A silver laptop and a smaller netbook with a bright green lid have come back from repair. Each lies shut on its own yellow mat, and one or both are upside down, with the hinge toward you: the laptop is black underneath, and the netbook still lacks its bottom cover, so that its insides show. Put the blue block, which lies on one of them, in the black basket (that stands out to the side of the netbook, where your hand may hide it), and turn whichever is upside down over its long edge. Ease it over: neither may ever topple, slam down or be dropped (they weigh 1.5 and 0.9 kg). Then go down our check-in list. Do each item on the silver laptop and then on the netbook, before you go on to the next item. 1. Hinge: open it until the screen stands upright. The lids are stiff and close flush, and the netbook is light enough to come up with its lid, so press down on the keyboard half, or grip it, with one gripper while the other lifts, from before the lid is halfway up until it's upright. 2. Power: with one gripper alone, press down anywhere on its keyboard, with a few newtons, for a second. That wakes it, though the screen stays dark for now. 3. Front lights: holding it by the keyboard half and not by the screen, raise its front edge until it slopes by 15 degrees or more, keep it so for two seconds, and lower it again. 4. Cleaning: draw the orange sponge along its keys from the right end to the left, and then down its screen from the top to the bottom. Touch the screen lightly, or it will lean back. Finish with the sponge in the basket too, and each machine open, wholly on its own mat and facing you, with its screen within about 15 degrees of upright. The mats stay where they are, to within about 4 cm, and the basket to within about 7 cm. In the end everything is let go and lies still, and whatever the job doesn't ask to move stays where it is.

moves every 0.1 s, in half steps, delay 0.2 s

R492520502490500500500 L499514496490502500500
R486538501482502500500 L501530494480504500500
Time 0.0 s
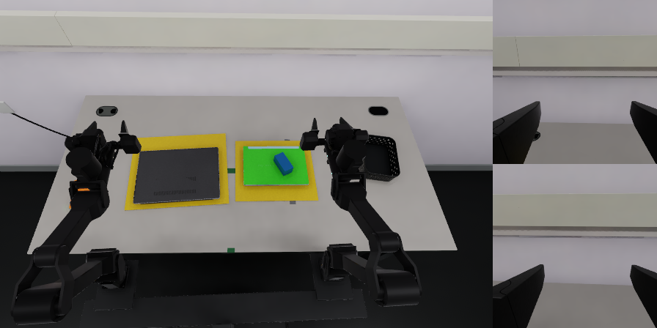C560 R566665387494503600600501506080 L405664379494499600600501506080

R476570503465502501500 L502550487464506501500
R468592504455504501500 L501566484452508504500
R462608504447504500500 L500578482444510503500
R460614502445504499500 L500580480441510502500
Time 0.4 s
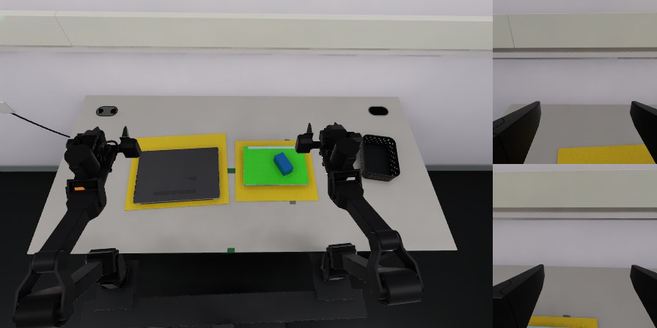C560 R562677387495524597600502505080 L405673377498522597600502502080

R462612502445504499500 L500578478443508501500
R462612502445504499500 L502582477441510502500
R460612502445504499500 L500578480443510501500
R460612502445504499500 L500574480445510503500
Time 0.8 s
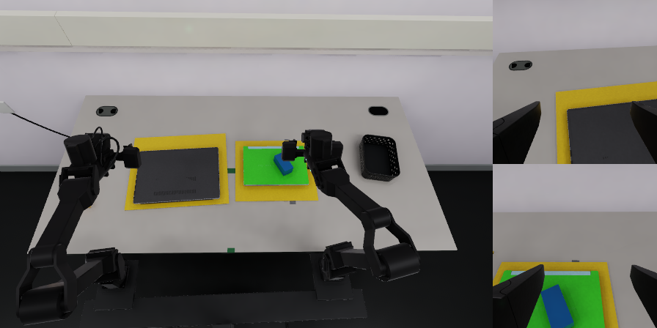C560 R554699386498558581600501501080 L405689372503559581600502495080

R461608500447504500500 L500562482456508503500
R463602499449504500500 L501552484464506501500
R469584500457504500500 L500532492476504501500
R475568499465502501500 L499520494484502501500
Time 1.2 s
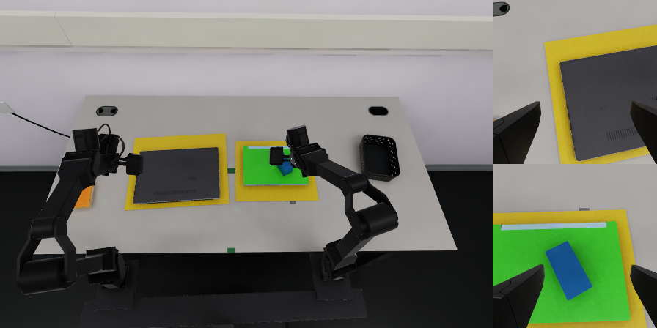C560 R547721386501584554600500497080 L405701368507581558599499488080

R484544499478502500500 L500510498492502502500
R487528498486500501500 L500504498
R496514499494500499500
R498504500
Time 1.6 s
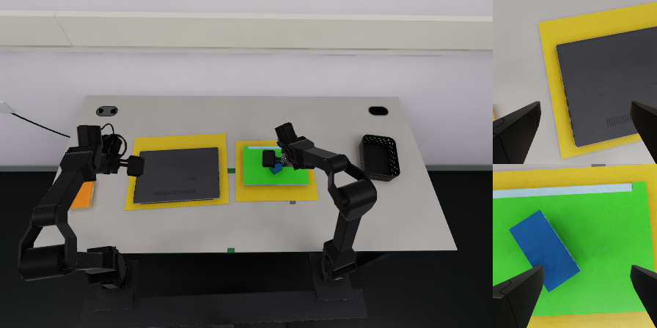C560 R543730385502592539600500496080 L405704367507585551599499487080

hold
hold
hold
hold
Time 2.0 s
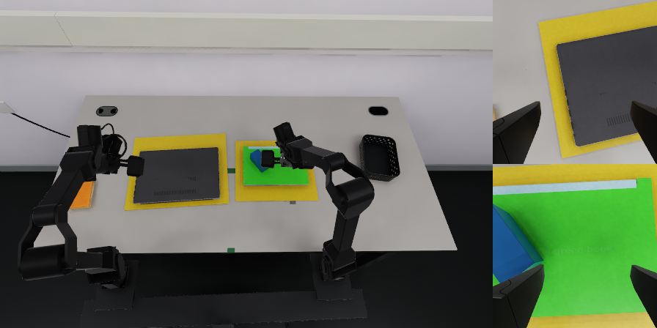C560 R543731385502592538600500496080 L405704367507586551599499487080

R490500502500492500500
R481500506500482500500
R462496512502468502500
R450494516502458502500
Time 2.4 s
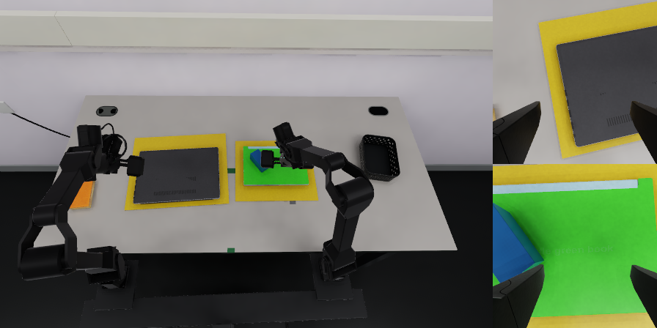C560 R541731386500592538600499501080 L405704367507585551599499487080

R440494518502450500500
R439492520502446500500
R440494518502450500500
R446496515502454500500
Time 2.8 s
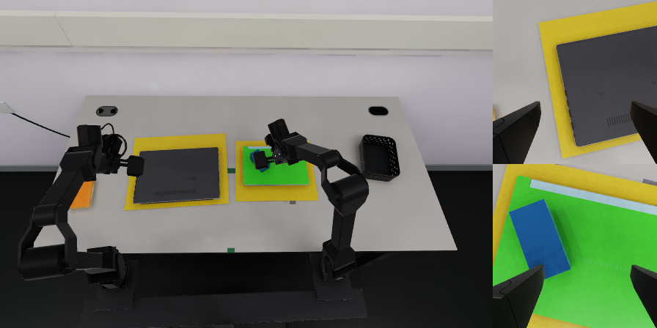C560 R530730389487592537594500533080 L405704367507585551599499487080

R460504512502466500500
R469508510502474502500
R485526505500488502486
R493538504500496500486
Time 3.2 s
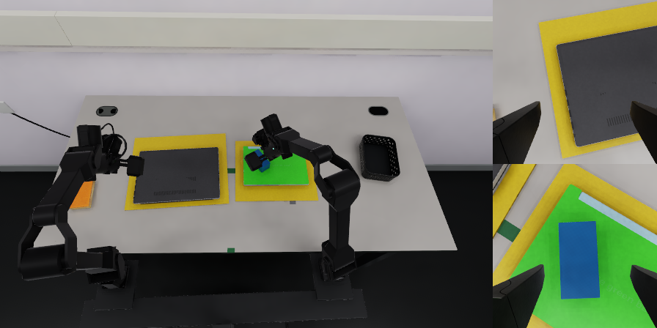C560 R522731392477592533583501556080 L405704367507586551599499487080

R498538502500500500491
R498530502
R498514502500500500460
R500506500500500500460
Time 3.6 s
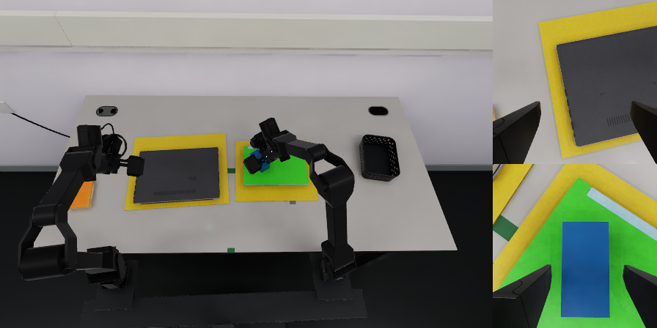C560 R521737392476591533582501558067 L405704367507586551599499487080

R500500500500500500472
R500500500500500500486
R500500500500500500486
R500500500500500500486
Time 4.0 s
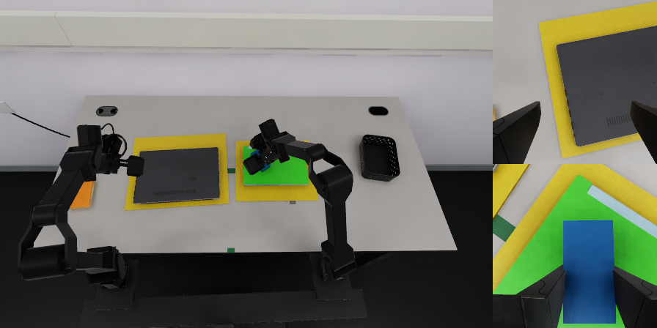C560 R521738392476592532582501558040 L405704367507586551599499487080

R500482500
R502462498
R502446498
R502440498
R504454497
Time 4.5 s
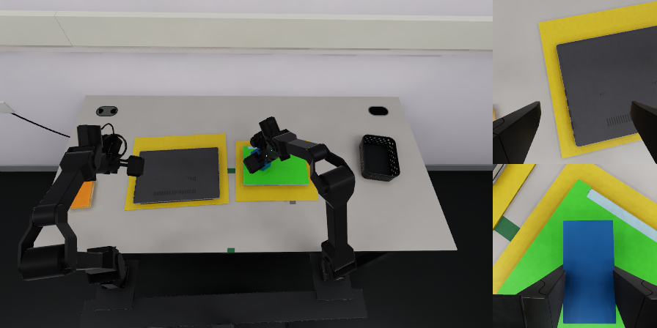C560 R521732392476592532582501558040 L405704367507586551599499487080

R502470498
R500486498
R498494500
hold
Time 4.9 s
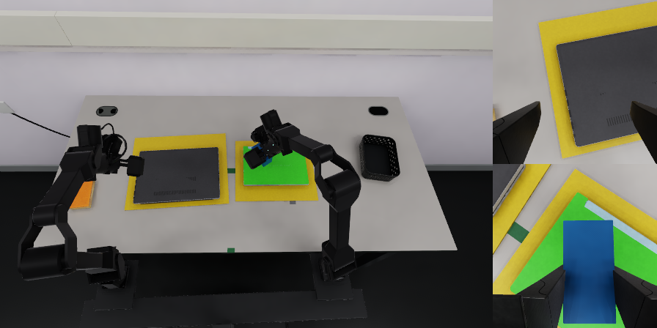C560 R521726392476592532582501557040 L405704367507586551599499487080

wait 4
R514498499500510500490
R529498502500520500490
R551500500498534502490
R567498501498546502490
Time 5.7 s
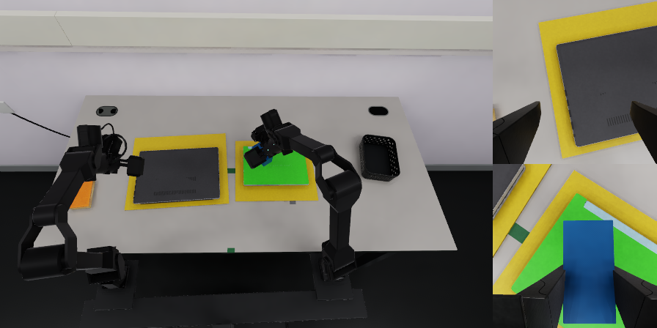C560 R523725392478592534585501553040 L405704367507586551599499487080

R578498501498554502490
R582498502500556500490
R582496502500556500490
R582498500498556502490
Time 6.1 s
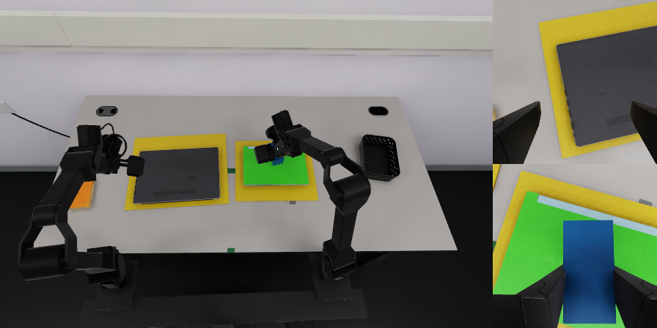C560 R538725392491592539598501520040 L405704367507586551599499487080

R582498500498558502490
R583498498498558502490
R583496498500556502490
R581496498500556502490
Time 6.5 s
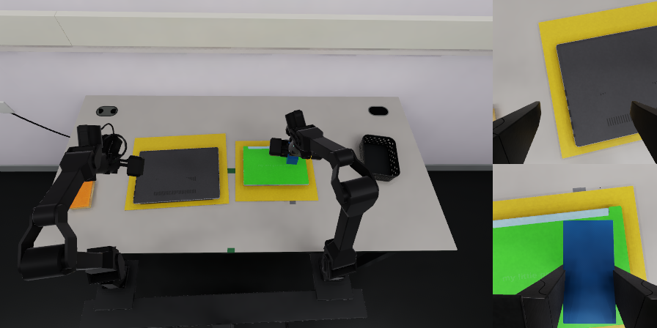C560 R554724393507592539598501481040 L405704367507586551599499487080

R582496500500558502490
R582496500500558500490
R581498498500556500490
R583498498500556502490
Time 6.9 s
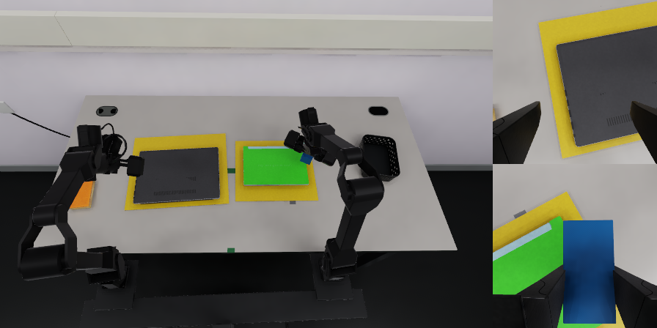C560 R570723393522591534583501444040 L405704367507586551599499487080

R583496498500558502490
R582496500500558502490
R581496498498556502490
R581496498500556502490
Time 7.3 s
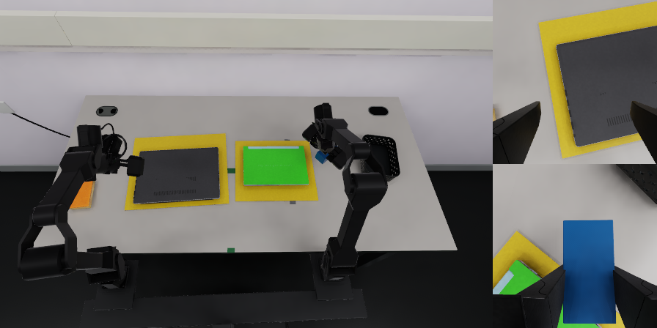C560 R587722392534591523555501416040 L405704367507586551599499487080

R581496496500556502490
R579496496500558502490
R577496497500554502490
R575496497500552500490
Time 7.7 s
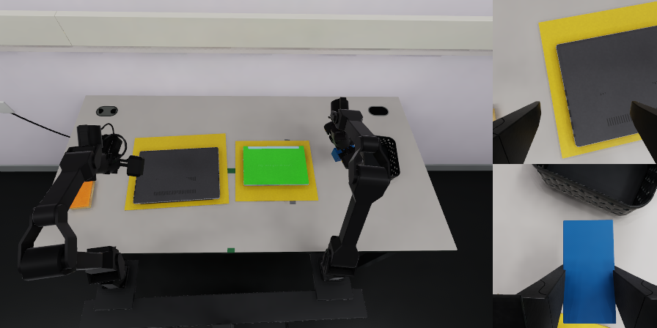C560 R603721392539592508518501402040 L405704367507586551599499487080

R563496498500544500490
R549496498500536502490
R530500498500522502490
R520500498500514500490
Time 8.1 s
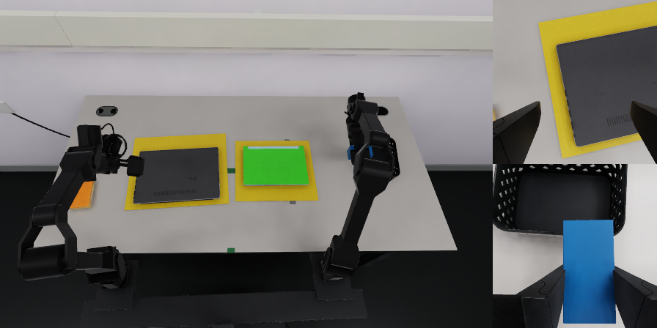C560 R615721392540591495487501401040 L405704367507586551599499487080

R506500501
hold
hold
hold
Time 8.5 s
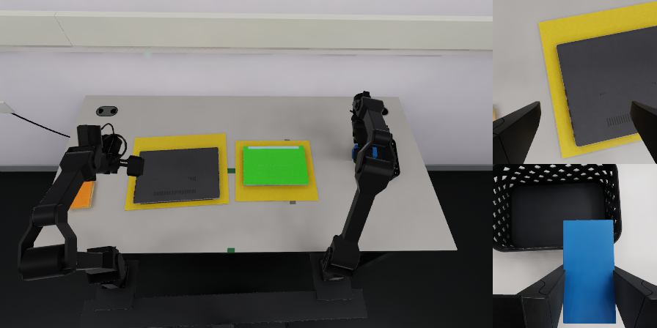C560 R617721392540591493481501402040 L405704367507586551599499487080

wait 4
R524500495500498500490 L500516510491498496500
R545502491498498500490 L498530523482498493500
R580502484496496501490 L498554541467496488500
R602504481496494501490 L498570551456494486500
R595518483496492501490 L498580560450494484500
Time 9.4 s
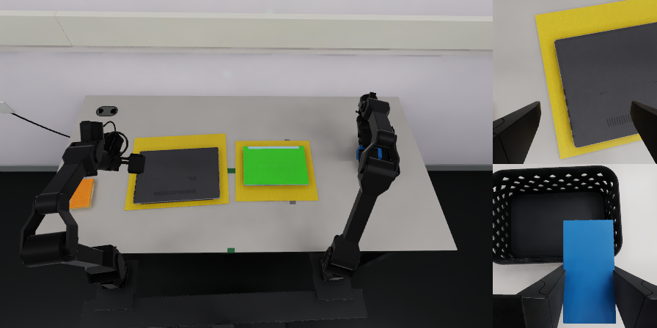C560 R625721390540591492481500402040 L405710371510591541599494489080

R577534487496494501490 L500582561447494482500
R538560494 L500580561447494482500
R514578499 L500578559450494484500
R498576502 L499564547459494488500
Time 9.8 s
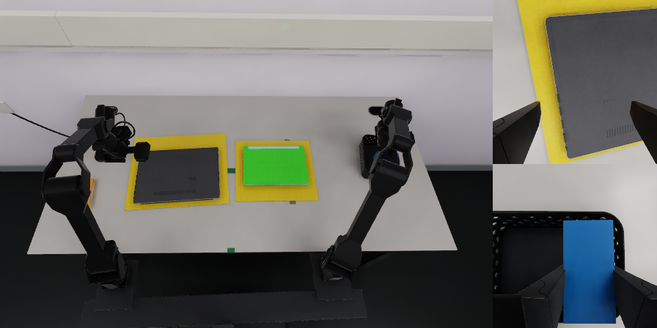C560 R642728387539592492485497401040 L404726383520598507598480498080

R498566500 L499550537467496490500
R500546500 L501532524478498494500
R500536500 L500520518487498495500
R498516500500500500514 L502508508493498497500
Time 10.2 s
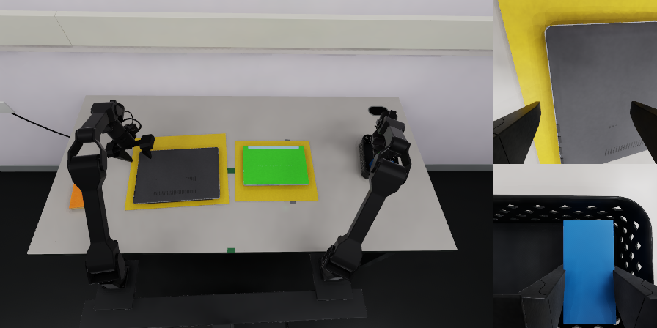C560 R641741387539592492486497401040 L404737391527595484596473507080

R498504500500500500509 L500502502
R498502498498498500507
hold
hold
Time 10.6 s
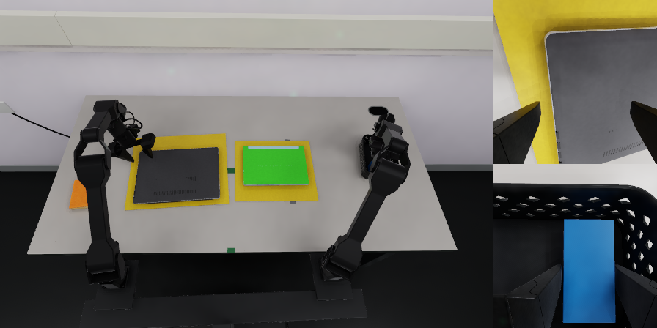C560 R641743387539592492486497401049 L404739392529594482596472508080

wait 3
R498476500
R498454500
R498426500
R495412497
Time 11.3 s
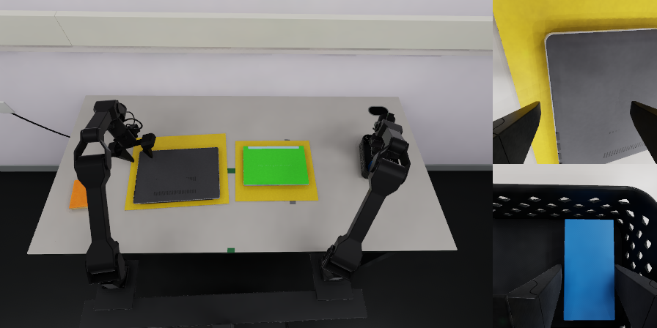C560 R641739387539592492486497401049 L404739392529594482596472508080

R468432502503492504500
R440460504506482507500
R401492506505470513505
R377506508505462515505
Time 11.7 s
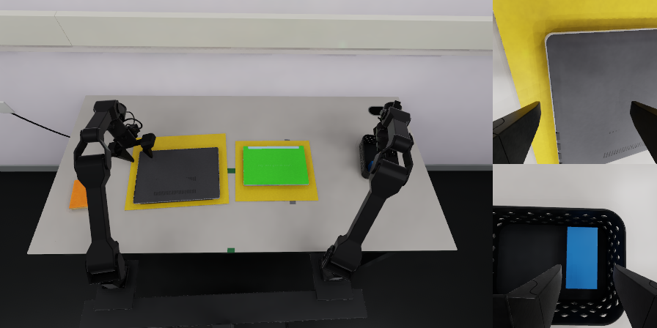C560 R635726387537593495491498400049 L404739392529594482596472508080

R363512509507458517506
R361512508508456519500
R361508508508456519505
R361510508506458519500
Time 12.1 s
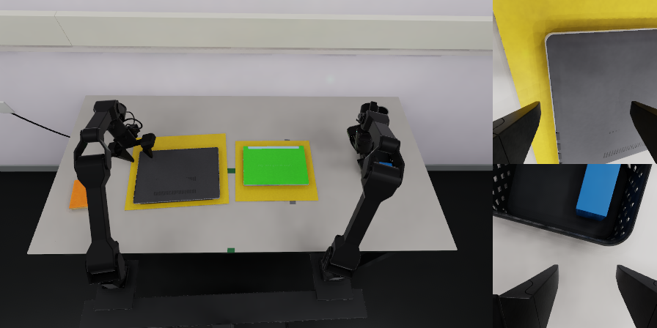C560 R609727389525596508519503402056 L404739392529594482596472508080

R361510508508458519505
R363510507508458519500
R363508507507456517505
R362508505507456517500
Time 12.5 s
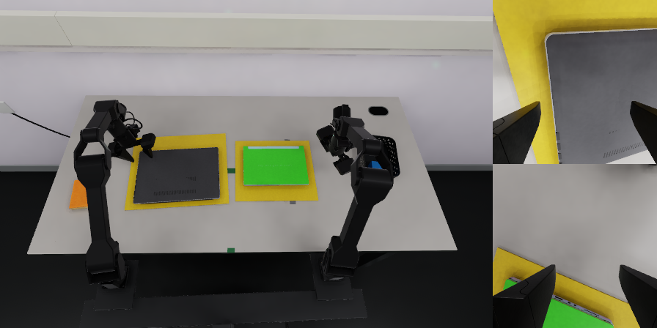C560 R582729390508598518545512412061 L404739392529594482596472508080

R360508506508458519505
R360508506506458519500
R360508506506456519505
R361508508508456519500
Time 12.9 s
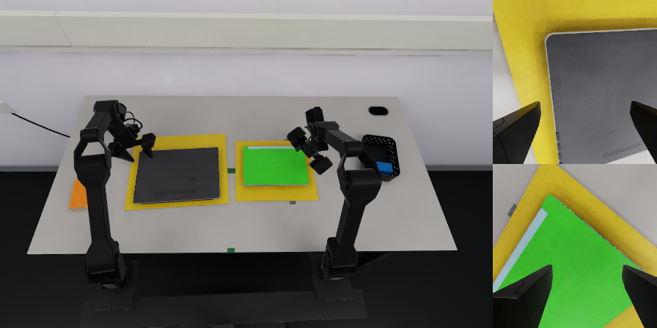C560 R554731391490597522566523429067 L404739392529594482596472508080

R361508508508458519505
R360508506508458519500
R360506506508458519505
R360506506508458519500
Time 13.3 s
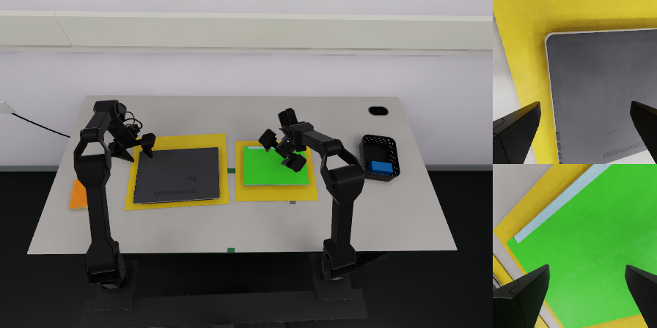C560 R527733393470593521580536452072 L404739392529594482596472508080

R360506506508456519505
R360504506508456519500
R371506506507460517500
R378506504507462515500
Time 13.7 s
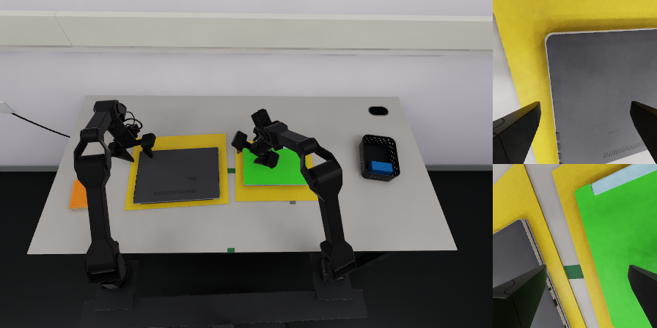C560 R499735394453587514585549479077 L404739392529594482596472508080

R405508503507470513500
R425508503504476511500
R452504504504486507500
R470502502501490504500
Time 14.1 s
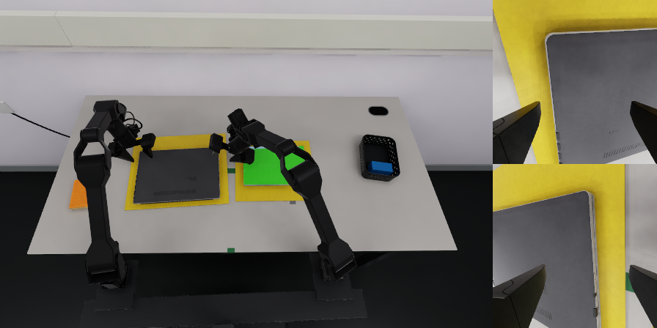C560 R478737395443582506582558499078 L404739392529594482596472508080

R488502500
R496502499
hold
hold
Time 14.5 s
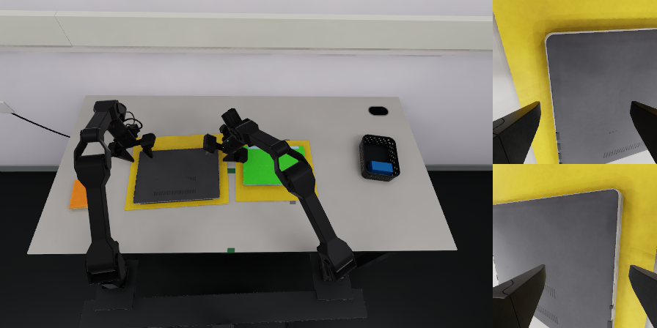C560 R475738395441581503581559503078 L404739392529594482596472508080

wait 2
R493500518509502502500 L500510508
R489498535515504503500 L499520515500498500500
R488512531513504504500 L504528509
R491524516507502503500 L507532503
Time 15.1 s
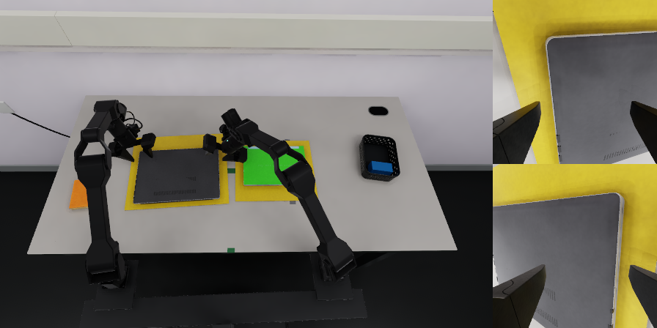C560 R473738398440580508580560506078 L404740393529594483596473508080

R491522504 L508524500
R490514500 L510510500
R487504498 L512502500
R490500500 L510500500
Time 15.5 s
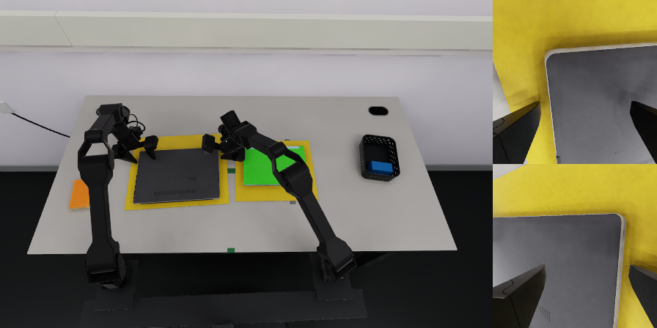C560 R472742399439579510579560507078 L405745394529594483596473509080

R490498500 L510500500
R491498498 L510498500502500498500
R489494496500498502500 L513498502501500496500
R489494494499496504500 L515498501501500494500
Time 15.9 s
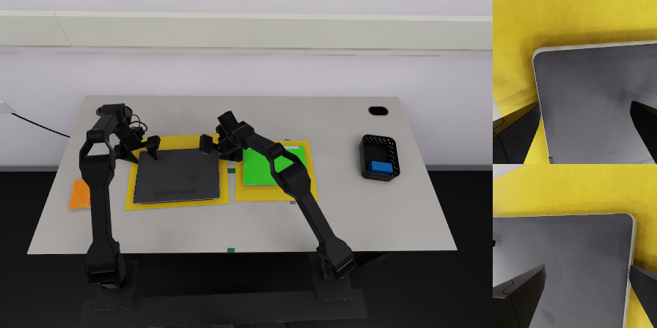C560 R470742399439579511579560507078 L407745393529594482596473509080

R489494494 L515498503
R486492493 L517498503501502494500
R484490491501496504500 L519496502501502494500
R482490489501494506500 L519496502501502494500
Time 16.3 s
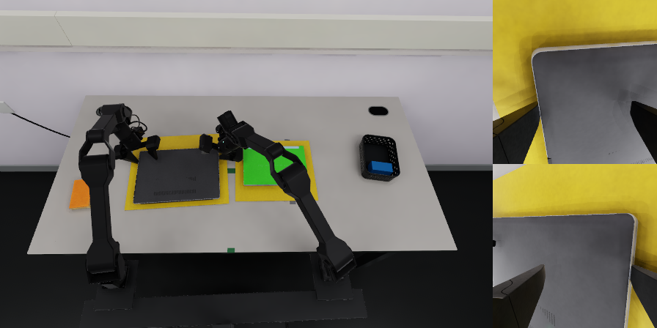C560 R470742399439579510579561506079 L407745394530594483595472510080

R482490489501494506500 L520496500501502494500
R484490491499496504500 L519496502
R486492491 L518498500
R484490491 L519498502
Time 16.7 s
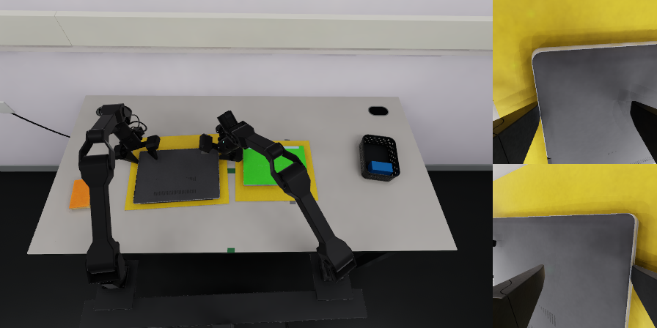C560 R470741399439578510579561506080 L407745394530594483595471510080

R486492491 L519498502
R486494491 L518498500
R486492491 L518498500
R486492491 L518498500
R486494491 L518498500
R507484496502500500500 L495484495498502502500
R529472502503504495500 L471468489498500509500
R528470498 L473464489
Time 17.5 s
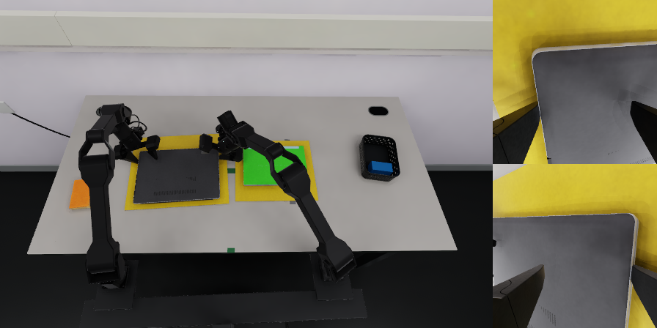C560 R470741399439579510579561506080 L407744394530594483595471510080

R520470500502502500500 L476474491
R512492498 L491490494
R504498497 L500498498
hold
